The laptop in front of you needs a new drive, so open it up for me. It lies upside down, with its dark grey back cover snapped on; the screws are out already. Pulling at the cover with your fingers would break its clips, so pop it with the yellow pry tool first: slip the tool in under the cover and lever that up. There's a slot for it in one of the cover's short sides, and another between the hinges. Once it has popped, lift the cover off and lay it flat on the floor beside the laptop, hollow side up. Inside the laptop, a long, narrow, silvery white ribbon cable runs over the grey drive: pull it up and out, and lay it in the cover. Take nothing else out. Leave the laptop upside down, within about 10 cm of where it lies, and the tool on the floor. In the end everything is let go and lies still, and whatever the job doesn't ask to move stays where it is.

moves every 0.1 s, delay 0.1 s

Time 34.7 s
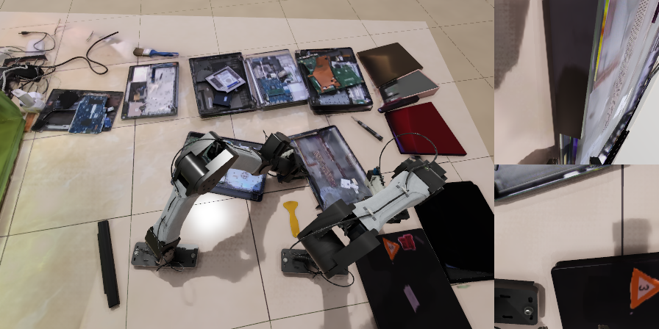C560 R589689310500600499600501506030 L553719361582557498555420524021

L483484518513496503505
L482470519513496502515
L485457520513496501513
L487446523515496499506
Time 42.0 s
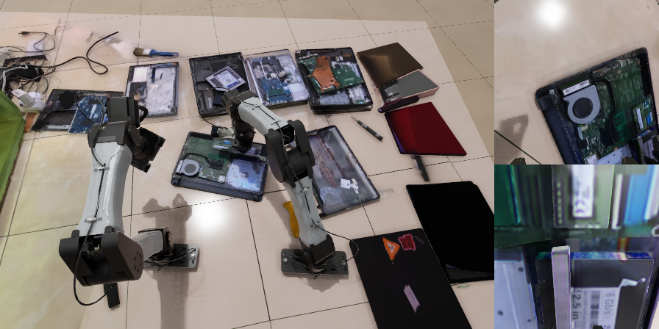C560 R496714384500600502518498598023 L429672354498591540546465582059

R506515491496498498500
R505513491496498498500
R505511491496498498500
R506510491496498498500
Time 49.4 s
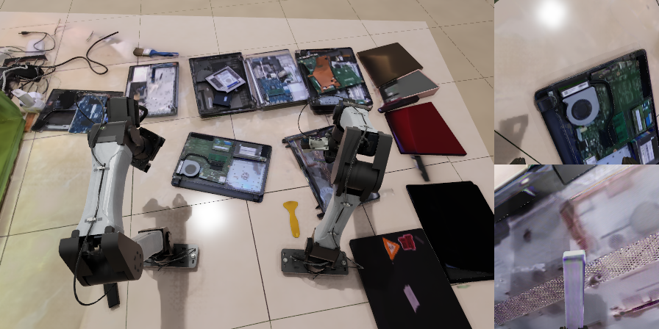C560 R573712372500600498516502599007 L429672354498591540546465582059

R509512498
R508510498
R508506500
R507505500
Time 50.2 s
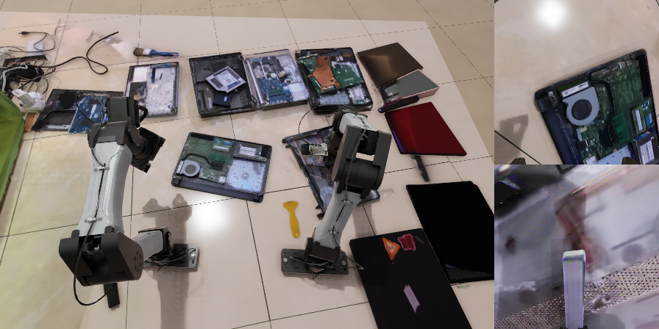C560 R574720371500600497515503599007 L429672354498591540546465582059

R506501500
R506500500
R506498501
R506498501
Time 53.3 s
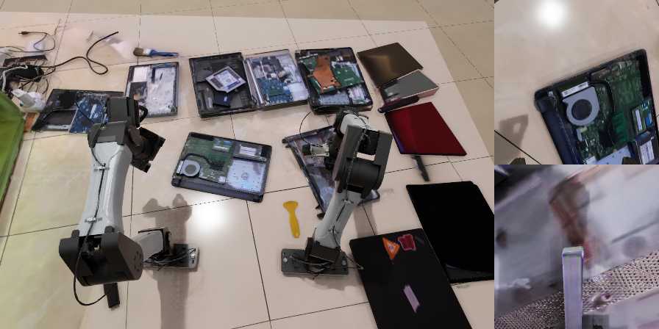C560 R575720371500600498516502599023 L429672354498591541546465582059

R500488500
R500476500
R501466500501500500526
R502460500503500499526
R504450495503500499513
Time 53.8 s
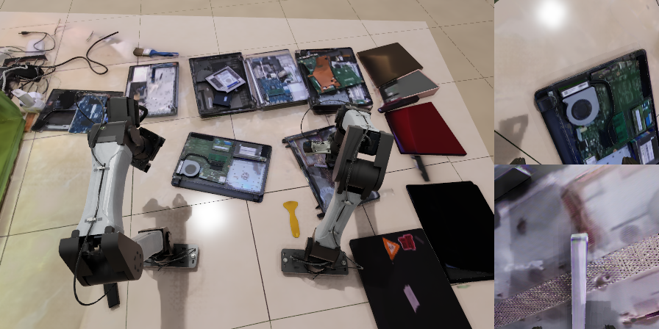C560 R575714371500600496516504599042 L429672354498591541546465582059

R506442488
R508438485503499499500
R509437484504499499500
R506459490503499499500
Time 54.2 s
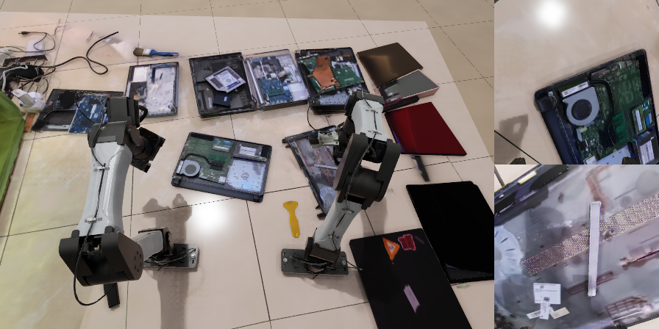C560 R576695366500600496517504598049 L429672354498591541546465582059

R504481496
R501497498
R500500496
R500500496
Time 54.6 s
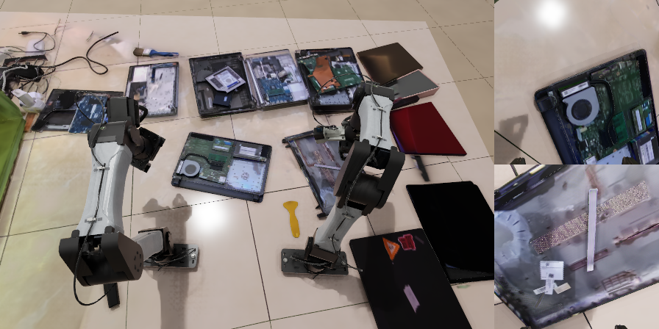C560 R578688365501600499517500599049 L429672354498591541546465582059

R500501496
R500500498
R500500498
hold
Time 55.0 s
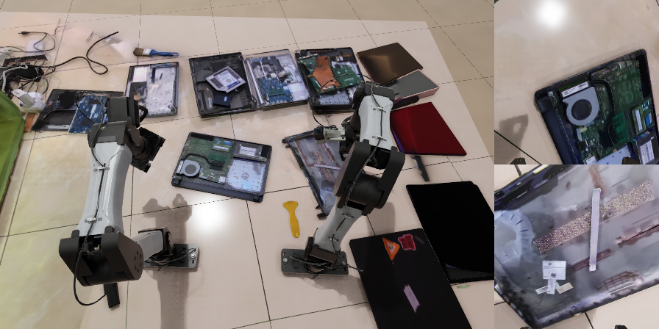C560 R578688365501600498516501599049 L429672354498591541546465582059

hold
hold
hold
hold
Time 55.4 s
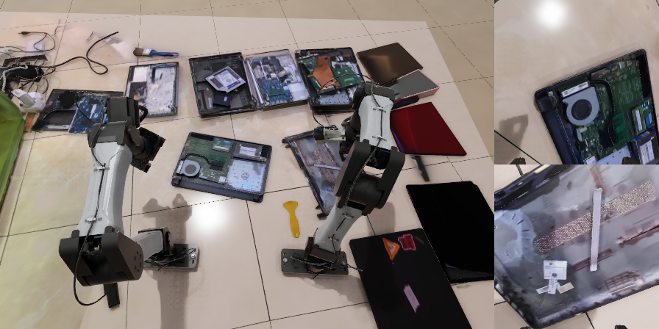C560 R578688365501600498516502599049 L429672354498591541546465582059

hold
hold
hold
hold
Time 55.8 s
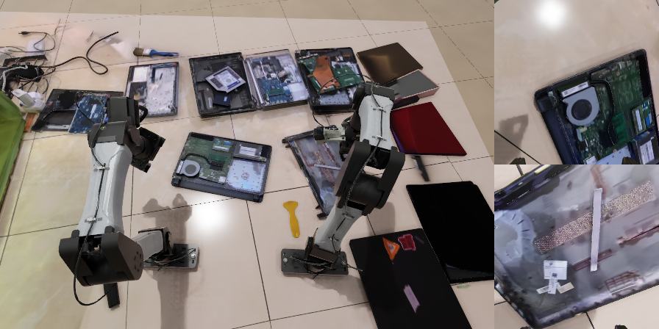C560 R578688365501600498516502599049 L429672354498591541546465582059

hold
hold
hold
hold
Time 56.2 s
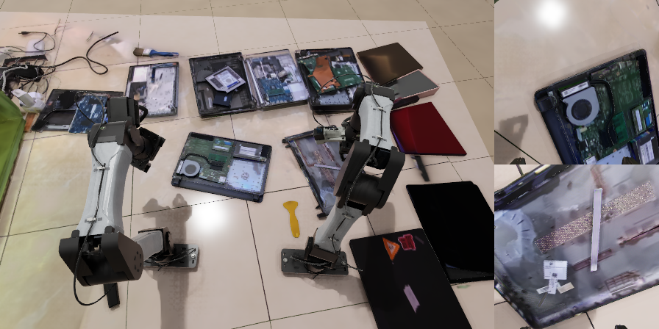C560 R578688365501600498516502599049 L429672354498591541546465582059

done
